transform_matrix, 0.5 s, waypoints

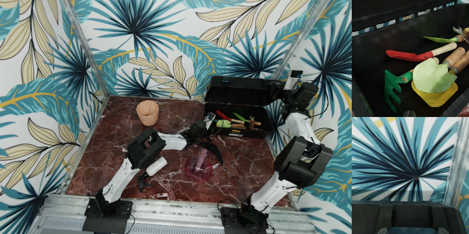R 553 -482 342, 100 0 -9, 1 -100 1, 45. L 445 -176 106, 74 -62 -28, -64 -76 0, 0. Camera -101 20 817, 64 1 -77, 6 -100 3
right matrix: 0.093 0.005 0.996 0.553 0.006 -1.000 0.005 -0.482 0.996 0.005 -0.093 0.342; gripper: 0.045
left matrix: 0.211 -0.644 0.735 0.445 -0.178 -0.765 -0.619 -0.176 0.961 0.000 -0.276 0.106; gripper: 0.000

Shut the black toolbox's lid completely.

right matrix: 0.086 0.040 0.995 0.487 -0.001 -0.999 0.040 -0.483 0.996 -0.004 -0.086 0.285; gripper: 0.000
left matrix: 0.228 -0.644 0.730 0.443 -0.197 -0.765 -0.614 -0.175 0.954 -0.004 -0.301 0.097
